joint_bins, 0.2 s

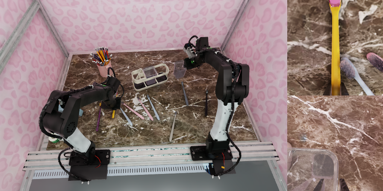R joints 1 117 92 -34 -14 -15, 510 -251 94, 49 26 -83, 36 -93 -8, 19. L joints -23 92 49 -35 -4 -18, 275 198 15, 19 -1 -98, -8 -100 -1, 11. Camera -176 21 847, 53 0 -85, -4 -100 -2

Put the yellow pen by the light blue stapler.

129 126 149 105 128 128 54 135 114 127 114 129 135 0
